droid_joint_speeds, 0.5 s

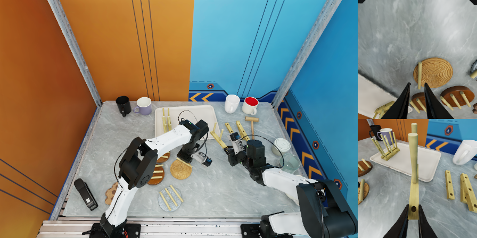R joints 12 79 26 20 -15 -10, 347 -187 89, 74 42 -52, 49 -87 0, 18. L joints -44 125 104 -67 0 78, 307 5 60, 3 -2 -100, -85 53 -3, 28. Camera -129 51 874, 65 0 -76, 0 -100 0

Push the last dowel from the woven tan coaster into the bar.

[0.00, 0.00, 0.00, 0.00, 0.00, 0.00, 1.00, 0.00, 0.00, -0.02, 0.02, 0.00, 0.00, 0.69]
